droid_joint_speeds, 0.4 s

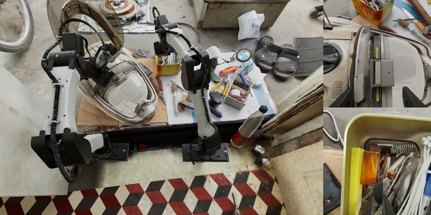R joints 22 140 130 -60 3 9, 522 -30 85, 35 9 -93, 21 -98 -1, 11. L joints 8 65 70 -68 29 45, 256 180 246, 45 -43 -78, -70 -71 -2, 65. Camera -196 -11 842, 46 -2 -89, 1 -100 2

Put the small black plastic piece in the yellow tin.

[0.00, -0.02, -0.14, 0.12, 0.01, -0.01, 0.93, 0.00, 0.00, 0.00, 0.00, 0.00, 0.00, 0.32]
